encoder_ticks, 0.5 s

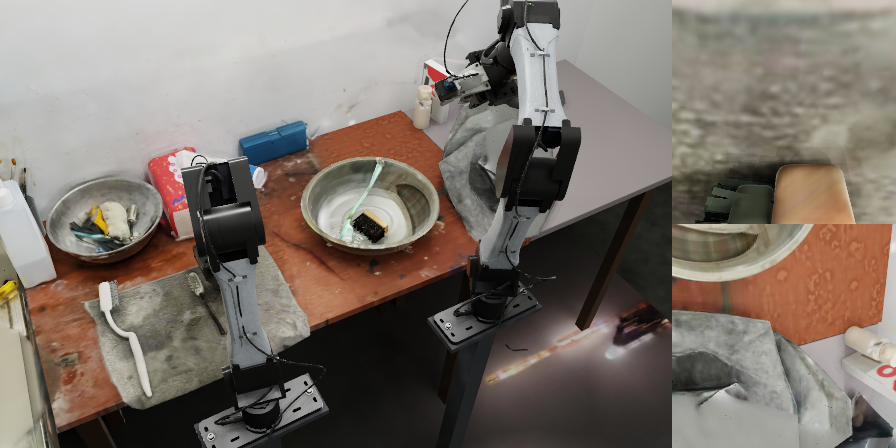R joints -32 78 98 -86 -17 -117, 253 -330 309, 48 5 -87, 87 -4 48, 21. L joints -11 103 63 -53 -1 -11, 290 175 28, -5 2 -100, -1 -100 -2, 54. Camera -526 374 1007, 62 -33 -71, -47 -88 0
1686,2931,3161,1066,1855,722,21,1918,3225,2767,1450,2040,1923,54

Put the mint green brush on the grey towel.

1686,2931,3161,1066,1855,722,21,1904,3187,2877,1328,2041,1926,55
